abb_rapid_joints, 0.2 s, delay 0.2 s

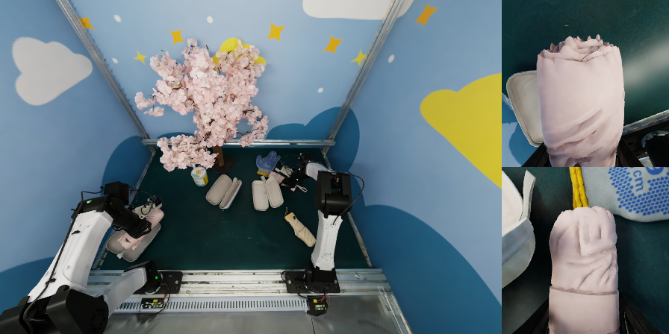R joints 0 129 89 -33 -31 -59, 480 -256 15, 27 49 -83, 86 -51 -2, 64. L joints 17 63 52 -71 -1 52, 176 362 138, 12 5 -99, -55 -83 -11, 51. Camera -52 -54 803, 63 -2 -78, -1 -100 2
T_ROB_R: MoveAbsJ [-0.4,129.2,89.2,-33.5,-31.2,-59.2], vmax, fine, tool0;
T_ROB_R: g_MoveTo 63.6;
T_ROB_L: MoveAbsJ [17.5,63.1,52.4,-70.9,-1.4,52.4], vmax, fine, tool0;
T_ROB_L: g_MoveTo 51.2;

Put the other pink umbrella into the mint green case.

T_ROB_R: MoveAbsJ [-0.4,128.9,89.0,-33.1,-31.0,-59.2], vmax, fine, tool0;
T_ROB_R: g_MoveTo 45.4;
T_ROB_L: MoveAbsJ [27.9,61.9,56.5,-75.0,-0.3,56.5], vmax, fine, tool0;
T_ROB_L: g_MoveTo 45.2;
